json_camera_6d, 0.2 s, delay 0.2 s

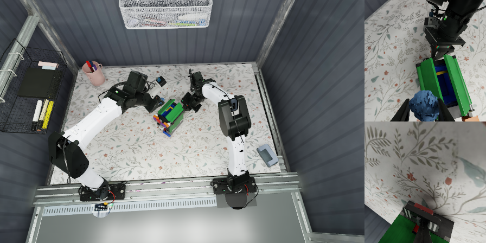R 5 -64 1068, -55 41 73, 72 68 16, 0. L -103 -95 898, 52 -4 85, 63 69 -36, 33. Camera 965, 0 -46 -89
{"right": {"position": [0.005, -0.064, 1.068], "rotation": [0.432, -0.606, 0.667, 0.715, 0.681, 0.156], "gripper": 0.000}, "left": {"position": [-0.103, -0.095, 0.898], "rotation": [0.577, -0.723, -0.381, 0.631, 0.690, -0.355], "gripper": 0.033}}

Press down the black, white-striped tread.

{"right": {"position": [0.005, -0.054, 1.074], "rotation": [0.419, -0.596, 0.685, 0.724, 0.674, 0.143], "gripper": 0.000}, "left": {"position": [-0.077, -0.083, 0.894], "rotation": [0.611, -0.661, -0.435, 0.536, 0.750, -0.388], "gripper": 0.021}}
